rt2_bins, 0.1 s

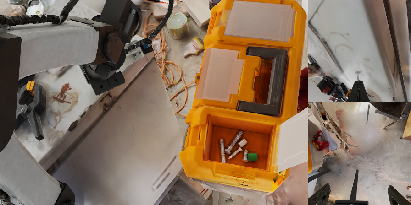R 276 -355 314, 47 -1 -88, -1 -100 0, 93. L 302 404 29, 16 52 -84, -58 -64 -50, 4. Camera 5 13 713, 35 31 -88, 40 -90 -16

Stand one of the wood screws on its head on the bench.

0 128 128 128 128 128 128 0 128 127 128 134 149 99 255
